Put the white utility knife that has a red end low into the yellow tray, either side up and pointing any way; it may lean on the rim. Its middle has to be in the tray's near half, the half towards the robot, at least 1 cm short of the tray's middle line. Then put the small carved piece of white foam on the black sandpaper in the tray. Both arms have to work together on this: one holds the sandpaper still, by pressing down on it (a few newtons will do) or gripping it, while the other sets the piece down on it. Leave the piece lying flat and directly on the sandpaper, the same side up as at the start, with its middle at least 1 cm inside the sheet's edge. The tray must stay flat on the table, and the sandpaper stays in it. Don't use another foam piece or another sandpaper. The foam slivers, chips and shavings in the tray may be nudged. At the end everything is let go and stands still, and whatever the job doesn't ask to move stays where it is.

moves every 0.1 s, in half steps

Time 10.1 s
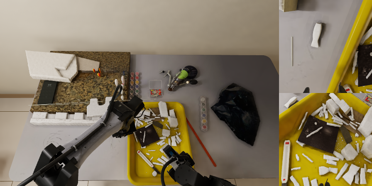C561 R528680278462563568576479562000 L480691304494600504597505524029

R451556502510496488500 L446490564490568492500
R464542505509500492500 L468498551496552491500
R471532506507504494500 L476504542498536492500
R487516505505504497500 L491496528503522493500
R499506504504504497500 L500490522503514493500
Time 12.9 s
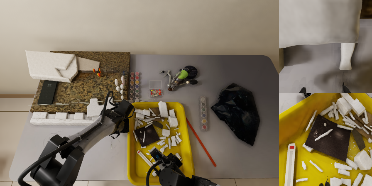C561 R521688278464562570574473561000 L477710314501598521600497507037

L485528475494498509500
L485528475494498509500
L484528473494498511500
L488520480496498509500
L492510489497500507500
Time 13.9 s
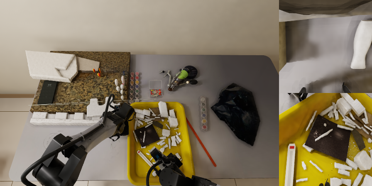C561 R521688279464562570574473561000 L475713311496598519600502508037

L503480505505506487487
L507458515510510471487
L519450535516516460492
L529444561521520451500
L535466560515518462500
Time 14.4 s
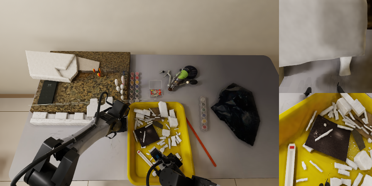C561 R521688278464562570574473561000 L476709317512596526599486504025

L533490542505516476500
L533502532503512485500
L530508535504508489500
L525500534506506489500
L522500530506504491500
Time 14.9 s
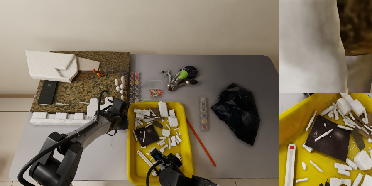C561 R521688278464562570574473561000 L479712320518595527598481500025

L517500521502504491500
L516500517501504494500
L513502514501504494500
L513500514501504494500
L513502512501504494500
L513500512501504494500
L513500512501504494500
L513500512501504494500
L506494507501504494500
L500488502501504494500
L507484507501504494500
L515482511501504494500
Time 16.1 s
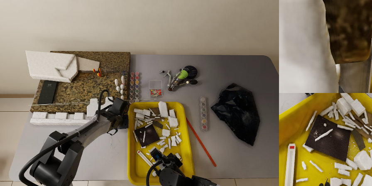C561 R521688278464562570574473561000 L480712321518594527598481500025

L515482513501504494500
L517482515502504491500
L518488517502504491500
L518492517502504491500
L518496517502504491500
L518500517502504491500
L518500517502504491500
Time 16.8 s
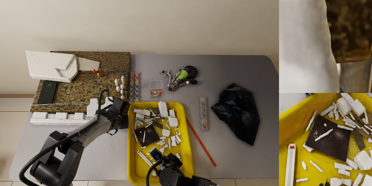C561 R520688278464562570574473561000 L480712321518595527598481500025

L515500513503504493500
L515500511501504494500
L512500510501504494500
L512500510501504494500
L512500510501504494500
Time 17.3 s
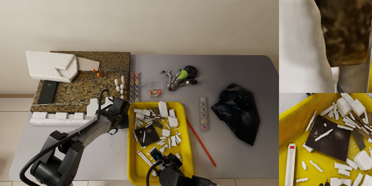C561 R520688278464562570574473561000 L480712322519594527598481500025

L512500508501504494500
L512500508501504494500
L511500506499504494500
L509500506499504496500
L509500504
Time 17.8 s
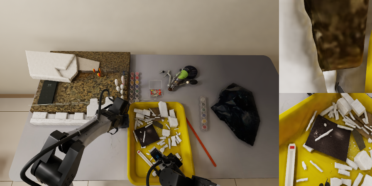C561 R520688278464562570574473561000 L481712322520594528598480499025

L507500505
L507500503
L507500503
L503500504500502500492
L500500502499502506492
L498500502499502516500
L495500505499500527500
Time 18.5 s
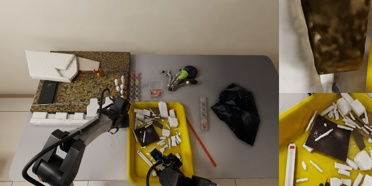C561 R520688278464562570574473561000 L481712322517595526599483499019

L497500505502500522500
L495500507503500516500
L493500506502498510500
L491498506502498508500
L491498504501496506500
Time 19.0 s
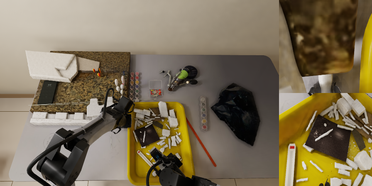C561 R520688278464562570574473561000 L482713322512596526599489497019

L491498506501496506500
L491498506503496505500
L493498506
L495498503
L496500501
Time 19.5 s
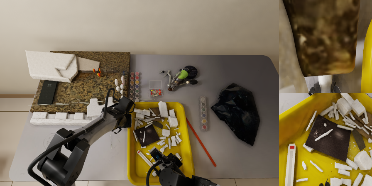C561 R520688278464562570574473561000 L481713322509596527600491498019

hold
hold
hold
hold
hold
L502500498498502498490
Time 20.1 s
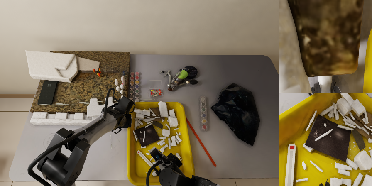C561 R520688278464562570574473561000 L481713323508596528600492498016

L502500498498502498490
hold
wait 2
R483510518 L501476496500500498504
R464522536502502500500 L502454489
R444544558 L505414483495510497500
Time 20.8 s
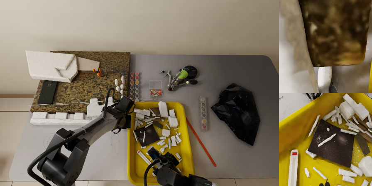C561 R516690281463560571575474561000 L479712319504598522600496499012

R430548578501504496500 L511374483497520495500
R432550575 L562358495500532490500
R443558563 L607362503501542485500
R466560542 L641410490497548486500
R479556529 L654464475488548490500
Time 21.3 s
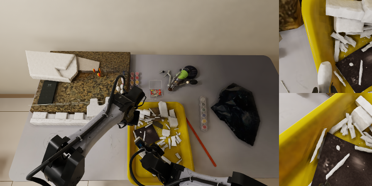C561 R505702292464560571575473560000 L492691316507599512598495479012

R489544518 L630502465487536495500
R495538515 L608504468491524494500
R500532512 L581490477498512490500
R504532511 L569482486502506489500
R508530509 L545484491502500491500
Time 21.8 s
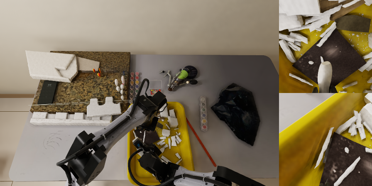C561 R503707293463559572575474561000 L509694310508600505593494465012

R510530508497502495500 L528486496501498494500
R512526508497502495500 L518486498501498494500
R512524508497502495500 L516486501503498493500
R511524506497502495500 L515486501503500493500
R513524505497502495500 L514486499501500494500
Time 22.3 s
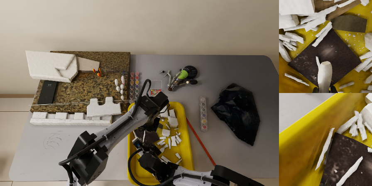C561 R503708293462558572575474560000 L511694310508600504594494466012

R513524505496502493500 L514486499501500494500
R513524505496502493500 L510490498
R513522503496502493500 L505494497
R513522503496502493500 L502496500
R511520502496502493500 L500494500
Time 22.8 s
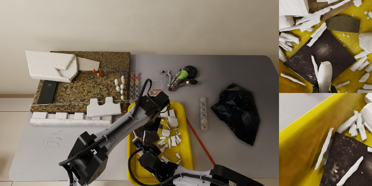C561 R503708294462558572576475560000 L512693309510599504594492466012

R511520502496502493500 L500496500
R511520502497502495500 L500496500
R511520502497502495500 L500496500
R513520502496502493500 L500496500
R512520500496502493500 L500496500
R512520500496502493500 L500496500
R512520500496502493500 L500496500
R512520500496502493500 L500496500
R512520500496502493500 L500496500
R512520500496502493500 L500496500
R512520500496502493500
R512520500496502493500 L500496500
R512520500496502493500
R512520500496502493500
R512518500496502493500
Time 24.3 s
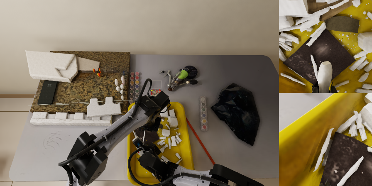C561 R503708294462558572576475560000 L512692309511599504594491466012

R512520500496502493500
R512518500496502493500
R512518500496502493500
R512518500496502493500 L504528499
R510518500497502495500 L509554496
R510518500497502495500 L506576489
R512520500496502493500 L501588484495498507500
